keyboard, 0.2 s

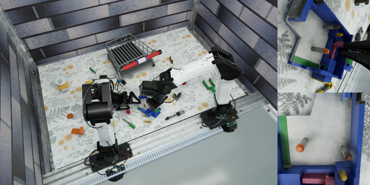R 76 908 575, -17 97 14, 68 1 73, 11. L -30 884 568, 79 61 7, 61 -77 -15, 93. Camera 955, 0 81 59, 100 0 0

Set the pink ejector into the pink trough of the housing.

R> a1 r1 w1 k3 q1 l4
